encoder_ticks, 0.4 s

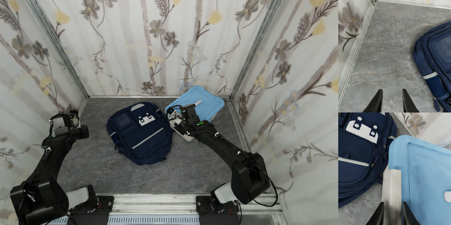R joints 27 83 63 -24 4 -29, 370 -126 186, 67 26 -70, 66 -64 39, 27. L joints 19 69 48 -25 6 5, 327 401 162, 68 13 -72, 19 -98 1, 30. Camera -134 -64 880, 63 -1 -77, 0 -100 1
2358,2991,2765,1771,2098,1712,27,2267,2830,2592,1763,2118,2108,30

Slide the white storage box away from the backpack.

2357,2988,2929,1608,2106,1713,35,2267,2830,2592,1763,2118,2108,30
